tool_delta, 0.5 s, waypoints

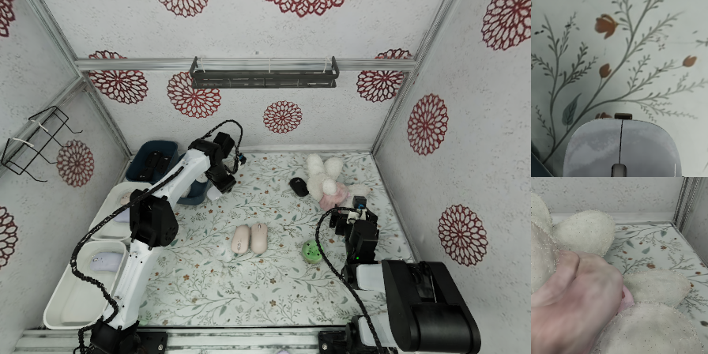R 281 673 422, 18 24 95, 98 -7 -16, 91. L -159 723 561, 4 97 22, 68 13 -72, 54. Camera 796, 0 77 64, 100 0 0

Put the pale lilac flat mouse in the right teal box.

R500500500500500500500 L453425415495509447488
